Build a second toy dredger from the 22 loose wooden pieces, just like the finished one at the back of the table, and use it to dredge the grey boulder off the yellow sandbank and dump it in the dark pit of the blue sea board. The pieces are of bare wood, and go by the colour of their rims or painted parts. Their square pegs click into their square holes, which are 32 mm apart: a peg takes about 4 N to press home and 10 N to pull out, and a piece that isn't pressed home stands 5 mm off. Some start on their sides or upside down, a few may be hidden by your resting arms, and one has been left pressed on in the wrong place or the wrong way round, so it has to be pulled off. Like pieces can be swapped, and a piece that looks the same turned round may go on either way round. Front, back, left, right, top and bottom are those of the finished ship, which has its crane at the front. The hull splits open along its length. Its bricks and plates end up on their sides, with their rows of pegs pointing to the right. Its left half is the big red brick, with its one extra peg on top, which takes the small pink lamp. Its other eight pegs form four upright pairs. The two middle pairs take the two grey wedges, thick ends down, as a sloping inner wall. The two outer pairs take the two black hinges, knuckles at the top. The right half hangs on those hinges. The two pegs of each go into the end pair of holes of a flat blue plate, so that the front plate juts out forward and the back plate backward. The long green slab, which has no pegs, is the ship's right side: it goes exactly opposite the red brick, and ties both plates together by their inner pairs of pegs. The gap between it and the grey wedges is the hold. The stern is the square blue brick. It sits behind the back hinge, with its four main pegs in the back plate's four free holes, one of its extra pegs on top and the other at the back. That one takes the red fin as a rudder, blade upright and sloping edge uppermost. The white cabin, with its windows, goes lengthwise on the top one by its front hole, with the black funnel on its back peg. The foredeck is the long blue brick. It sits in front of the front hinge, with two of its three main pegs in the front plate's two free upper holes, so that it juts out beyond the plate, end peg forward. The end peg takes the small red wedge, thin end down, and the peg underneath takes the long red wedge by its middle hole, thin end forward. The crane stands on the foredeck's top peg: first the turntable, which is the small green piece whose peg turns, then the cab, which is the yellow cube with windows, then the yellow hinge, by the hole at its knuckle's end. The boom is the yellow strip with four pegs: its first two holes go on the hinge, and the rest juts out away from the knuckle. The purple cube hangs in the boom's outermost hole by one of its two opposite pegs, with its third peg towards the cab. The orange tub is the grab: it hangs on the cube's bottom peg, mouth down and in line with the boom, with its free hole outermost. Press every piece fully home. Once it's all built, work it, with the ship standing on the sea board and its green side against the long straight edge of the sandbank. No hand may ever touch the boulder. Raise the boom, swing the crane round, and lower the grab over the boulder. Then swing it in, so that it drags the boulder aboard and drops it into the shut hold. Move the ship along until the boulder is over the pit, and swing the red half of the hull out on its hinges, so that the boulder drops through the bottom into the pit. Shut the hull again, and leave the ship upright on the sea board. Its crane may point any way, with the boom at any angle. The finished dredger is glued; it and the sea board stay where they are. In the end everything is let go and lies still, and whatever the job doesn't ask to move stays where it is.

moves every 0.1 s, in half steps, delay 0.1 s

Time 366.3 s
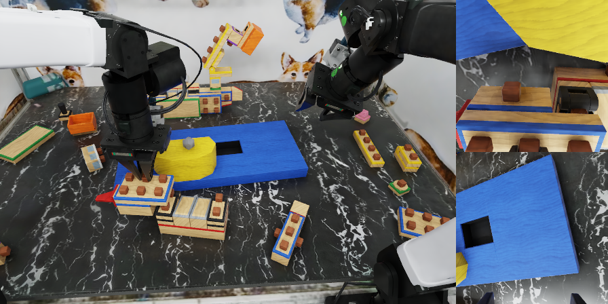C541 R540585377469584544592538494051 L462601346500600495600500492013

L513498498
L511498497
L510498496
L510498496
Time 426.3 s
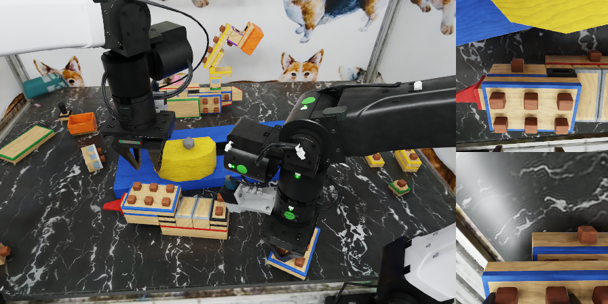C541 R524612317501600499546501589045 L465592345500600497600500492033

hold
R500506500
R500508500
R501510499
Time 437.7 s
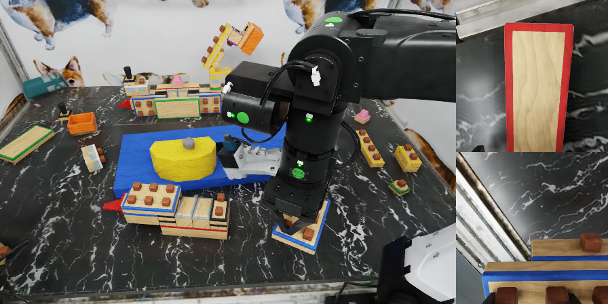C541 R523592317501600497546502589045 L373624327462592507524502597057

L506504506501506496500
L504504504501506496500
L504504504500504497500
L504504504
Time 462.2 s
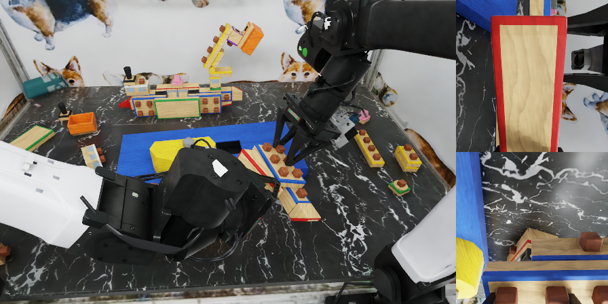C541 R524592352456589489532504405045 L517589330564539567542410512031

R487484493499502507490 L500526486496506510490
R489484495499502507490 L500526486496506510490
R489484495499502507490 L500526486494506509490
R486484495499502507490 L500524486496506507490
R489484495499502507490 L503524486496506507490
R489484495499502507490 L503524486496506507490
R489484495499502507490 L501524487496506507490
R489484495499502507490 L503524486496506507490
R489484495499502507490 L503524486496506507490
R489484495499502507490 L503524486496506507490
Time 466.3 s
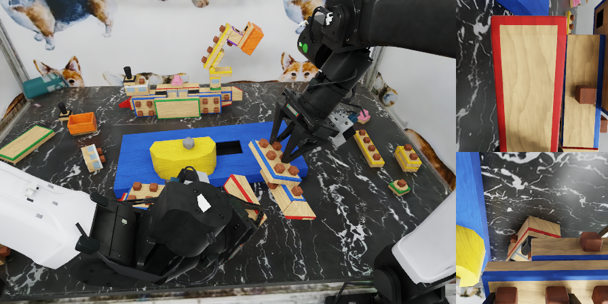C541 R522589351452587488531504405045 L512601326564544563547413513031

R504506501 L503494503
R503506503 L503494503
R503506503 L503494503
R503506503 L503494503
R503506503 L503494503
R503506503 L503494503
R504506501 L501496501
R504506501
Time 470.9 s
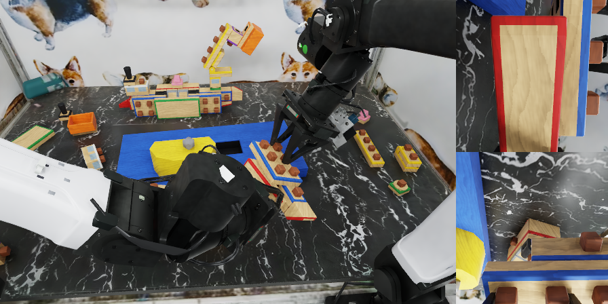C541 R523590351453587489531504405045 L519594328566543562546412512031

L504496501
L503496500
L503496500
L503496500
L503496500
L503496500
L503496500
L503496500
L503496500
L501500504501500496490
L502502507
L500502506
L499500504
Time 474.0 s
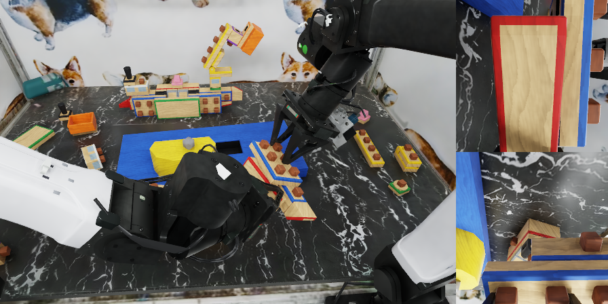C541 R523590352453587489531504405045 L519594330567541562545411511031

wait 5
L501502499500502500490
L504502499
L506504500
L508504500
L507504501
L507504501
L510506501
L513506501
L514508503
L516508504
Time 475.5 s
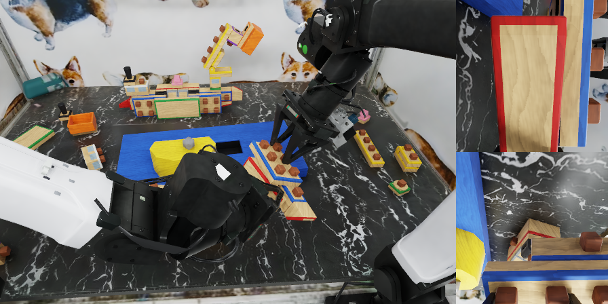C541 R523590352453587489531504405045 L519594330567541562545411511031

L514508503
L513506504
L511504503
L511504503
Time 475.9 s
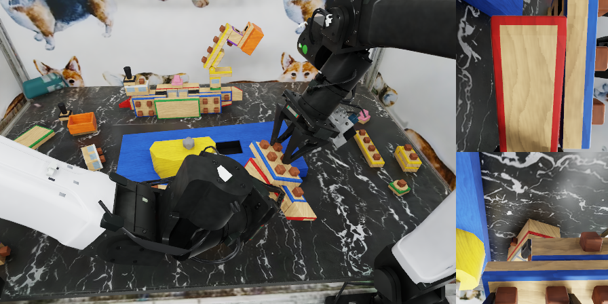C541 R523590352453588489531504405045 L520595330567541561545411511031

L511504503
L511504503
L511504503
L511502503
R497498500 L507500501
R496496499 L504500501
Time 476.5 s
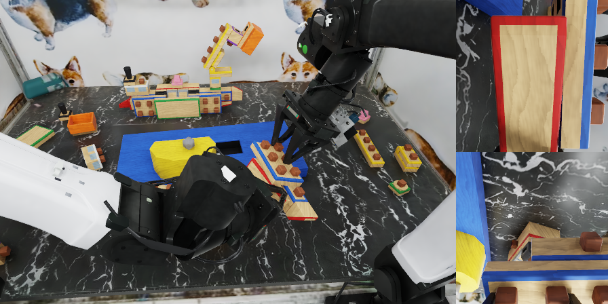C541 R523590352454588489531505405045 L521595330567541561545411511031

R494496497
R494496497
R494496497
R494496497
R494496497
R494496497
R494496497
R481486490495500511490 L510508493499506501490
R469476484492500520490 L517518488496510501490
R459466480489500526490 L519522483494514503490
R451456475489498531490 L521524476492516503490
R443448470487498537490 L522526468492520503490
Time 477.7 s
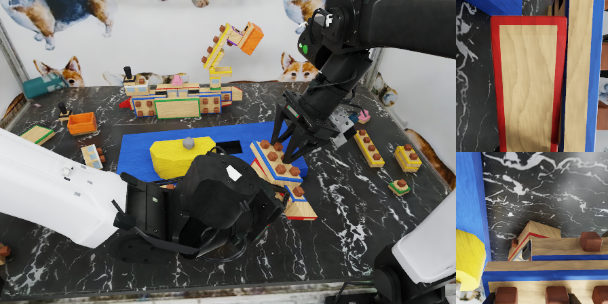C541 R523590352453588489531505405045 L522596331567541561545411511031

R434440464484498543490 L523528461490522504490
R439440463480502544490 L522532463492520503490
R443442461477504547490 L523534461494518500490
R443440461477500550490 L519538463493520499490
R438440460477496553490 L511540466491524497490
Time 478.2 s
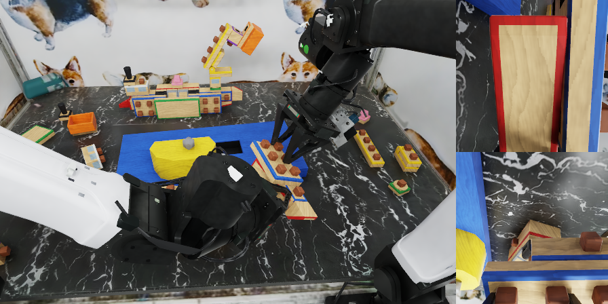C541 R524590352453587489531505405045 L523596331568540561543410510031

R430436460481492551490 L505534466487528502490
R426436462488488547490 L505530463485532505490
R424436463491488541490 L508524463483530512490
R422436466494490535490 L509518462483526514490
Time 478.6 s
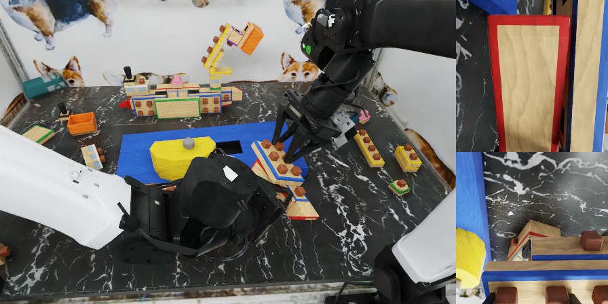C541 R523590352452587489533506406045 L523596331571541558544411510031

R426438467492494531490 L515514462486520514490
R430438469489502526490 L523512461489514514490
R437444467482508527490 L528516460492512511490
R441446466478514529490 L528520463496506507490
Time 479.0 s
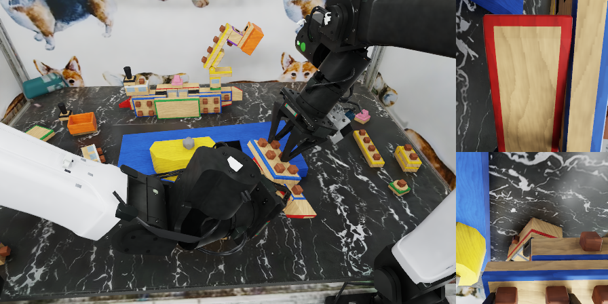C541 R522589352454588490535508407045 L523596331567545559548413512031

R447448463471518536490 L526526461499508501490
R450450463467522540490 L523530464501508499490
R448448464465520544490 L516532466501512496490
R447446463466518550490 L511534466500516494490
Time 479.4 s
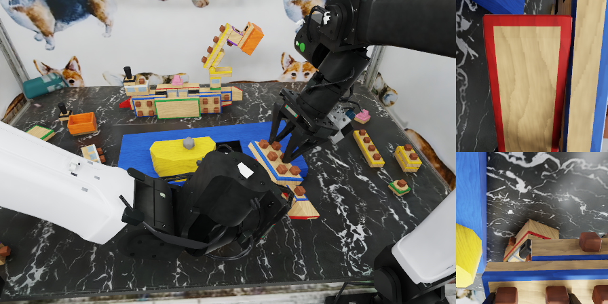C541 R523590351454588489536507407045 L524596330567543561545412512031

R439440466471514547490 L505528469496520499490
R433438469478510543490 L504522470493522504490
R434440470479510539490 L504522470492520509490
R434440470478510540490 L506522467492520509490
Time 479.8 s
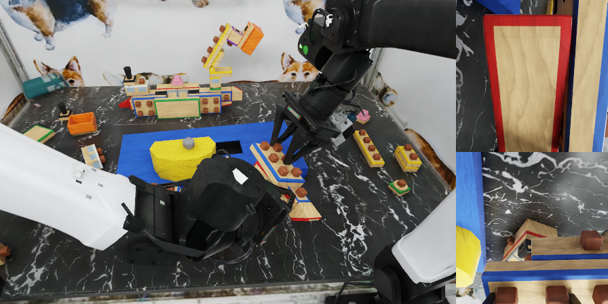C541 R523590351453587488535506407045 L524597330569541560544411511032

R436440469478508540490 L508524466493520507490
R436440469479508539490 L508524466493520507490
R436440469479508539490 L508524466493520507490
R436440469479508539490 L508524466493520507490
R436440469479508539490 L508524466493520507490
R436440469479508539490 L508524466493520507490
R436440469479508539490 L508522466493520507490
R436440469479508539490 L508524466493520507490
R436440469479508539490 L508524466493520507490
R436440469479508539490 L508524466493520507490
R446450476482508533490 L505520472494516506490
R457460481486508526490 L501518479496512507490
R466470486488510519490 L498512484497510506490
R476480491490510513490 L494508492499506504490
R487488496493510507490 L490502496501502504490
R494494500496510501490 L489498500503500503490
R501500501496510499490 L486496503503498503490
R503500503497510497490 L485494505
R507504504497510494490 L485492505504496501490
R511508505497510492490 L483490506504494501490
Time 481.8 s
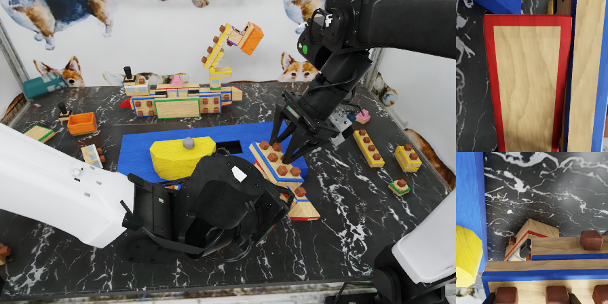C541 R523590352453587489535507407045 L524597331568542560544411511032

R519510507500510489490 L480488509504494501490
R523514508500510486490 L479484510506492500490
R526518511500510483490 L476482513506490500490
R528518511501508482490 L478482515506490500490
R527518509501508482490 L478480515506490500490
R527518509501508482490 L478480515506490500490
R527518509501508482490 L478480515506490500490
R527518509501508482490 L478480515506490500490
R527518509501508482490 L476480513507490498490
R526516508501508484490 L479482513507490498490
R526518508503506483490 L482484513507490498490
R526518508503504483490 L482484513507490498490
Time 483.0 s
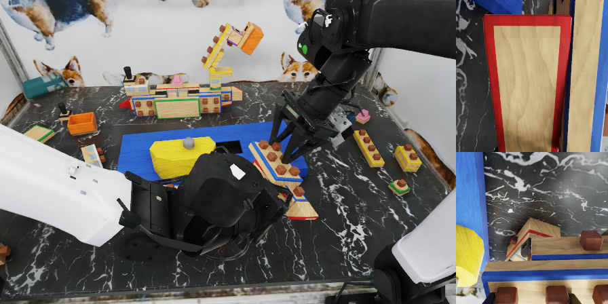C541 R522590352452587489534506406045 L523596331568542560545411511032

R526518508503504483490 L483484514507490498490
R526518508503504483490 L483484514507490498490
R526518508503504483490 L483484514507490498490
R526518508503504483490 L483484514506490497490
R526516508503504483490 L483484514506490497490
R527516507503502483490 L485484513506490497490
R524516504503500486490 L486484512506490497490
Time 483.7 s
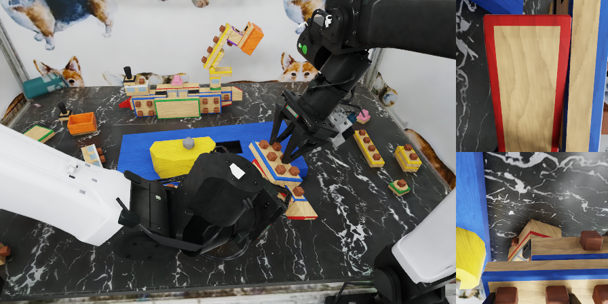C541 R523590352453587489532505405045 L523596331568543560546412511032

R523514505503500486490 L486484512506490497490
R523514505504500484490 L486484512507490496490
R524514504504500484490 L486484512507490496490
R523514505504500484490 L486484512507490496490
R523514505504500484490 L486484512507490496490
R523514505504500484490 L486484512507490496490
R526514505504500484490 L486484512506490497490
R526514505505498486490 L489484512506490497490
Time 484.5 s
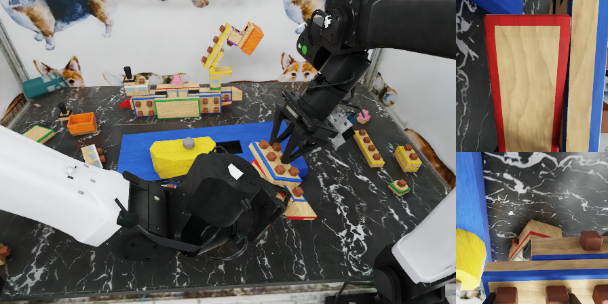C541 R522590352453587489530504405045 L522596331568542560545411511032

R526514505505496486490 L492486511506492497490
R524514504505494486490 L493486510506492497490
R524514504505494486490 L493486510506492497490
R521512504505494489490 L497492506501496499490
R518510501504494490490 L503496503
R516508501504494493490 L506500500499500499490
R513506501504494493490 L507502498497502500490
R507504498504494496490 L507502498497502500521
R501500499503494500490 L507502498497502500521
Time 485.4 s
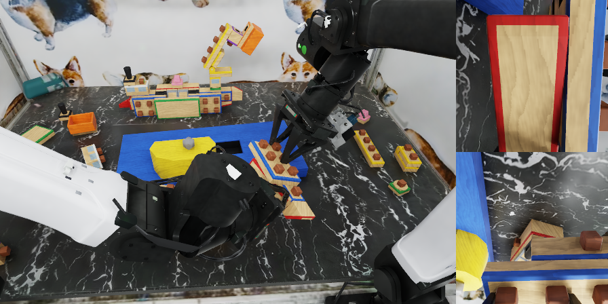C541 R523590353453588489529504404045 L522596331567542561546412511032

R500500497503494500490 L508500497497502500519
R487488496502492510490 L515508487494508500500
R484484496503492511490 L518514484493510502500
R483482495503492514490 L519514483493512502500
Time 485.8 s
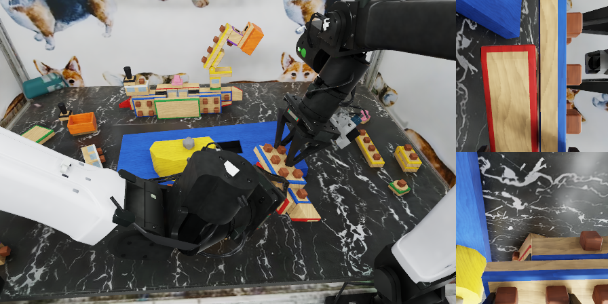C541 R525593353459590490528502404045 L520594333564540565545411510051

R482482496503492514490 L519514483492512500500
R480482495503492514490 L519514480492512500500
R480480495503492514490 L519516480492512500500
R480480495503492514490 L519516480492514500500
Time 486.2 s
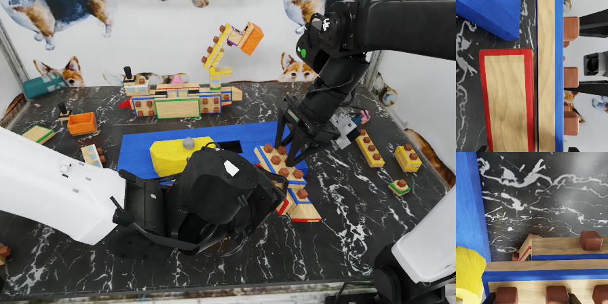C541 R525593353459590490528502404045 L520594334564539566544411510051

R480480495503490514490 L519516480490514502500
R482480496503490514490 L519518480492514503500
R480480498503490514490 L519518477492514503500
R480480498505490515490 L519518477492514503500
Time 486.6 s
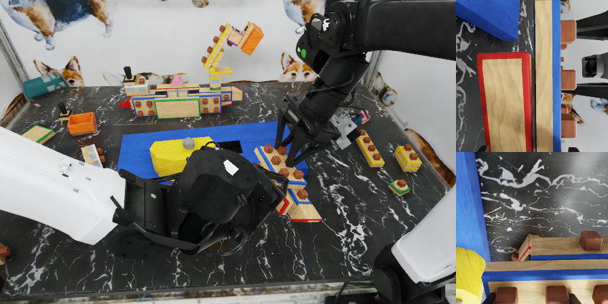C541 R525593353459591489528501404045 L520594334564539566544411510051

R480480498505490515490 L519518477492514503500
R480478498506490514490 L519518477492514503500
R480478498505490515490 L519518477492514503500
R480478498505490515490 L519518477492514503500
R479478499505490515490 L517520480492512503500
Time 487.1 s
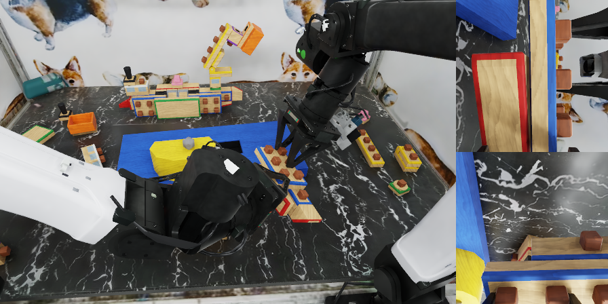C541 R525593352459591489528501404045 L521593333565539565543410510051

R479478499505490515490 L512522484493510504500
R479478499505490515490 L507522490493506504500
R479476499506490517490 L504522493496504504500
R479476499506490517490 L504522493496504504500
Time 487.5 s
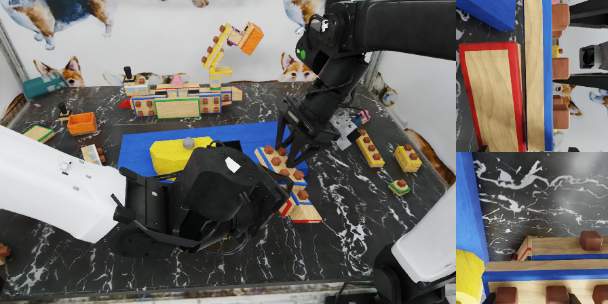C541 R526593352459591488528500404045 L522593332567540562544411510051

R479476499506492517490 L503520494496502504500
R479476499505492515490 L503520494496502504500
R479476499505492515490 L503520494
R479476499505492515490 L503520494
R479476499505492515490 L501520496
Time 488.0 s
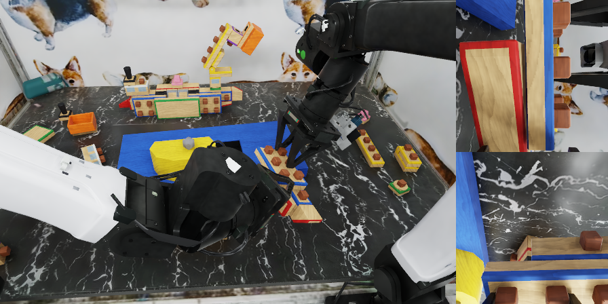C541 R526593352459591488528500404045 L522594332567540562544411510051

R479476499505492515490 L501518496
R479478499505494515490 L500512497
R480478498503496514490 L500512497
R483480497502498513490 L500510497
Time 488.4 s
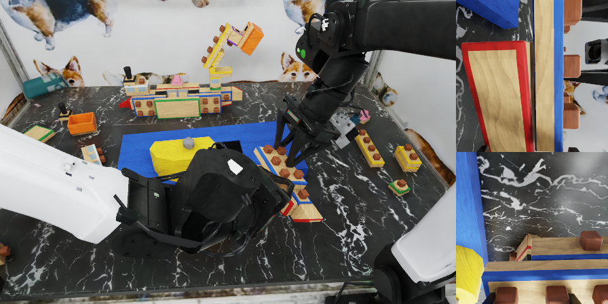C541 R525593353459590489531502405045 L523595332567541562545411511051

R483480497502498513490 L500510497
R483482497502500513490 L491506489
R483482497502500513490 L483500481
R484494496504492499490 L474496475
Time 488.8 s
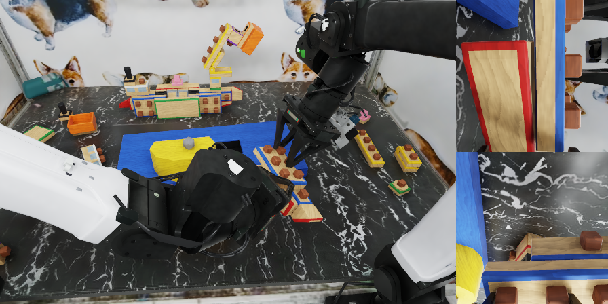C541 R525593352457590488532503405045 L523595331567542561545412511051

R487508496507486484490 L466488472
R493526499512482473490 L449474501503496508500
R501544501514480466490 L435464529509492520500
R509548508512486467490 L436468541510492524500
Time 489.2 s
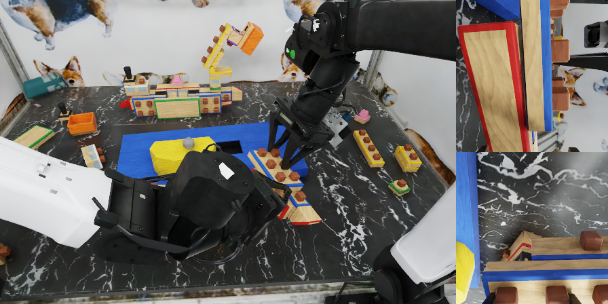C541 R522595351466593487542503409045 L517591329567544560548413510051

R513554512514488469490 L432476559512490531500
R514560511515486467490 L435484568512492537500
R513560510515486467490 L438488568512494537500
R512564511516484469490 L433490566511496538500
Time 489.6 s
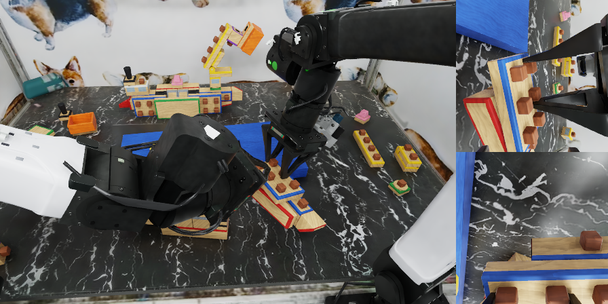C541 R522601350478597488548500412045 L510588339557549566558419510051

R512568514518486467490 L432490559509500539500
R514570514519486469490 L432490559508502538500
R512560514518490476490 L429488556505502538500
R512546517514496483490 L426490554503504537500
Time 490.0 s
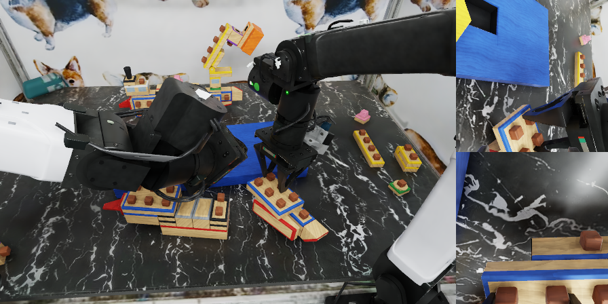C541 R523610349490599491555498417045 L500587350546556569571431509051

R510536518511500488490 L426490551503504537500
R509532517508500491490 L423490545501504537500
R509532511508500491490 L420490542499506535500
R509530508507500493490 L420490540498506534500
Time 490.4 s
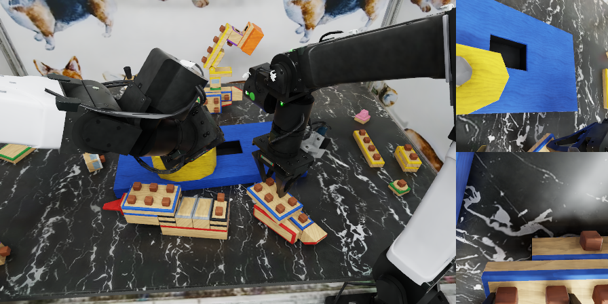C541 R523613351492599493556499417045 L489586360534563570582444510051

R510526507507500493490 L416492535495506534500
R509524508507500493490 L414492531495506534500
R509522508506500491490 L414492528494508533500
R510524507506500491490 L411494523492508531500
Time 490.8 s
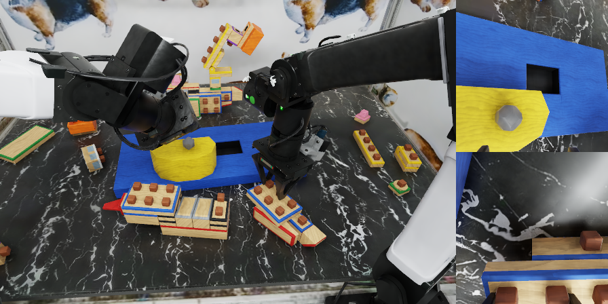C541 R523614351492599494556499417045 L474586368522571567590459513051

R510524507506500491490 L411492520491508530500
R510526507506500491490 L413492516489508528500
R510528507506500491490 L410492510488510527500
R510528507506500491490 L408494506486510526500
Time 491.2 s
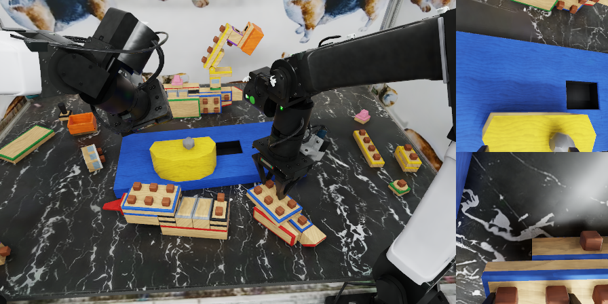C541 R523614351492599494556499417045 L460586373513577563595473514051

R510530507506500491490 L408496503486510526500
R510530507506500491490 L409496496486512523500
R510528507506500491490 L412496493485512521500
R510528507506500491490 L418496490485512519500
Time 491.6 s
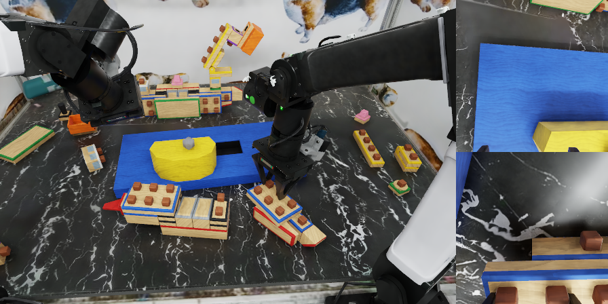C541 R523614351492599494556499417045 L447586375505582557597483515051

R510528507506500491490 L442494488489510514500
R510528507506500491490 L456502485490510510500
R510530507506500491490 L463508484490510507500
R510528507506500491490 L462510485492508506500
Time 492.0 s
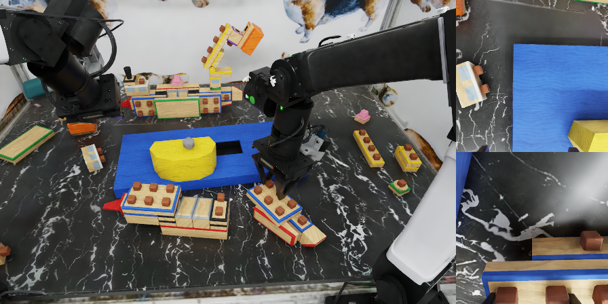C541 R523614351492599494556499417045 L437587375502586551599490513051

R510528507506500491490 L466510486494506506500
R510528507506500491490 L473510485496506504500
R510530507506500491490 L477512483494504503500
R510528507506500491490 L477514483494504503500
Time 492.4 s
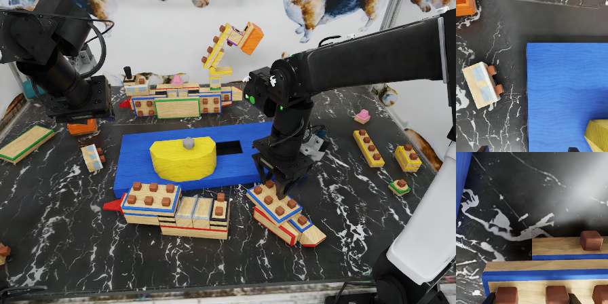C541 R523614351492599494556499417045 L434588375501587550599492512051

R510528507506500491490 L477514483494504503500
R510528507506500491490 L478514482494504503500
R510528507506500491490 L480512483494502503500
R510528507506500491490 L487508485
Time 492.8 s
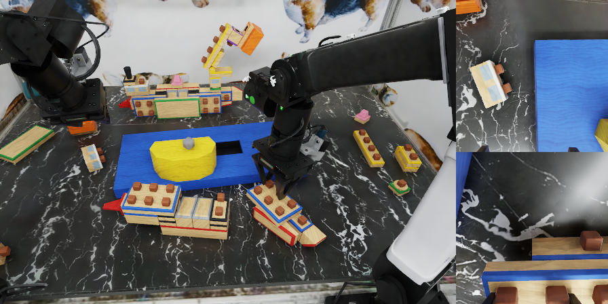C541 R523614351492599494556499417045 L431589375501588548599493511051

R510528507506500491490 L490508485
R510528507506500491490 L493506485
R510528507506500491490 L494506486
R510530507506500491490 L493506485
R510528507506500491490 L494506486
R510528507506500491490 L494506486
R510528507506500491490 L494506486
R510528507506500491490 L494506486
R509528508506500491490 L494506486
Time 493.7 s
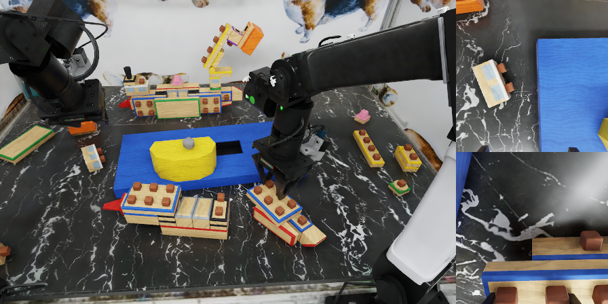C541 R523614351492599494556499417045 L431589374500588548599494511051

R510528507506500491490 L494504489
R510528507506500491490 L494502492
R509528508506500491490 L496502496
R510530507506500491490
